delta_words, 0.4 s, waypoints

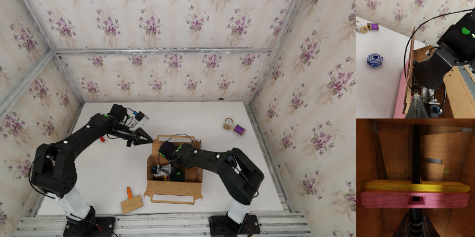R -11 844 339, -15 99 0, -3 -1 100, 16. L -115 658 430, 94 29 -16, -2 -43 -90, 0. Camera 885, 1 76 65, 100 -1 0

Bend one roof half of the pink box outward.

R right 0 tipaway 0 open 15 L right 0 tipaway 1
